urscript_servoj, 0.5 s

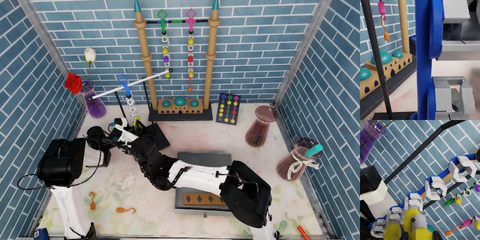R joints 62 114 82 28 41 -46, 365 143 287, 93 36 -4, 27 -62 73, 22. L joints 3 121 51 69 64 2, 452 175 144, 47 -88 -1, -88 -47 -1, 20. Camera -89 -39 847, 65 3 -76, 1 -100 -3
servoj([1.0808, 1.9848, 1.4384, 0.4967, 0.7089, -0.7960]) # right
rq_move(195) # right
servoj([0.0530, 2.1176, 0.8964, 1.2015, 1.1239, 0.0299]) # left
rq_move(201) # left

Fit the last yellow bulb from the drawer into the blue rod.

servoj([1.0597, 2.0117, 1.5110, 0.5266, 0.6717, -0.8016]) # right
rq_move(224) # right
rq_move(232) # left
